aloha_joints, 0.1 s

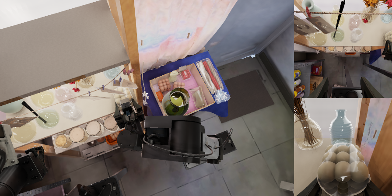R joints 64 120 26 71 62 21, 282 5 37, 98 -1 -19, -1 -100 0, 61. L joints 26 50 70 -82 13 22, 171 270 255, 52 -1 -85, 0 -100 1, 54. Camera 70 -3 751, 26 -11 -96, -36 -93 1
[0.451, 0.865, 1.226, -1.432, 0.234, 0.390, 0.58, 1.117, 2.102, 0.456, 1.235, 1.084, 0.373, 0.66]

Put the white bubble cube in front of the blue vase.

[0.451, 0.865, 1.226, -1.432, 0.234, 0.390, 0.59, 1.110, 2.172, 0.492, 1.275, 1.083, 0.342, 0.51]
